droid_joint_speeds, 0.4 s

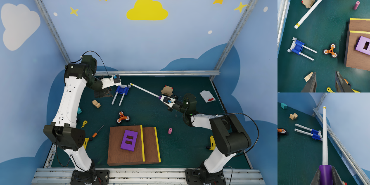R joints 15 98 42 45 -37 -42, 409 -96 172, 61 77 -17, 70 -43 58, 20. L joints -6 102 121 -90 25 70, 350 196 303, 25 -45 -86, -96 -21 -17, 30. Camera -126 36 892, 63 1 -78, 0 -100 -1

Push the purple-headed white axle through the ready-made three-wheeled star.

[-0.16, -0.16, -0.03, -0.03, -0.05, -0.14, 1.00, 0.25, 0.01, -0.05, 0.02, -0.14, 0.06, 0.67]
